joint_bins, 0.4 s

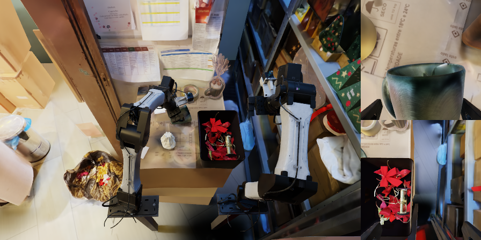R joints -13 77 98 -84 -5 -12, 277 -279 308, 46 -1 -89, 0 -100 1, 95. L joints -17 122 94 -41 22 54, 443 26 67, 19 -45 -87, -96 -27 -8, 94. Camera -172 39 921, 55 -1 -83, -2 -100 0

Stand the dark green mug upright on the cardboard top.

128 128 128 128 128 128 255 112 155 183 69 84 120 255
